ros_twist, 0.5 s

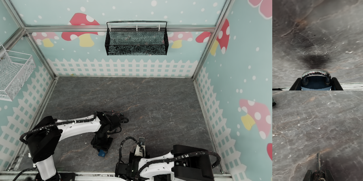R 154 -134 50, 80 -9 -59, -12 -99 -2, 18. L 145 76 36, -31 8 -95, -24 -97 0, 37. Camera -104 -107 893, 62 0 -78, 1 -100 1

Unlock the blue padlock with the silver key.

right_twist: {linear: {x: -0.060, y: 0.113, z: 0.028}, angular: {x: 0.01, y: -0.01, z: 0.18}}
right_gripper: {position: 0.012}
left_twist: {linear: {x: 0.022, y: -0.004, z: 0.029}, angular: {x: 0.00, y: -0.01, z: 0.24}}
left_gripper: {position: 0.032}
